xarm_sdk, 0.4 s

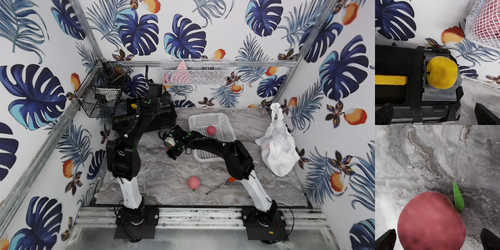R 349 149 48, 25 43 -87, 85 -53 -2, 94. L 545 239 286, 85 11 -51, 24 -95 18, 94. Camera -142 59 878, 64 1 -77, 1 -100 0
right.set_servo_cartesian([349.3, 148.6, 48.1, -178.7, -29.4, 57.5])
right.set_gripper_position(848)
left.set_servo_cartesian([544.6, 238.6, 285.6, 160.2, -56.9, 30.8])
left.set_gripper_position(847)

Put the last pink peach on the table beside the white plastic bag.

right.set_servo_cartesian([364.4, 84.3, 154.9, -178.2, -28.4, 39.2])
right.set_gripper_position(850)
left.set_servo_cartesian([544.6, 238.6, 285.7, 160.2, -56.9, 30.8])
left.set_gripper_position(850)
